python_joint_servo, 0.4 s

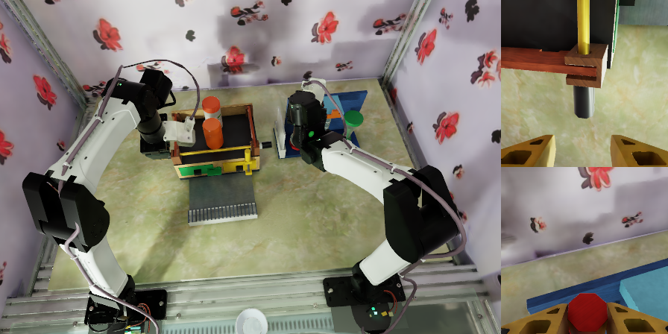R joints 25 91 60 10 37 15, 462 -204 224, 93 -23 -30, -25 -97 -3, 20. L joints -20 105 103 -77 -7 69, 368 202 181, 21 7 -98, -98 -5 -21, 33. Camera -117 -19 841, 52 -2 -85, -7 -100 -2
right.servo_j([0.428, 1.593, 1.052, 0.178, 0.638, 0.259])
right.gripper.move(0.020)
left.servo_j([-0.345, 1.841, 1.802, -1.345, -0.123, 1.201])
left.gripper.move(0.033)

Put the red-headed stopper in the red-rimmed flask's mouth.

right.servo_j([0.424, 1.633, 1.030, 0.189, 0.610, 0.249])
right.gripper.move(0.000)
left.servo_j([-0.347, 1.844, 1.803, -1.340, -0.119, 1.199])
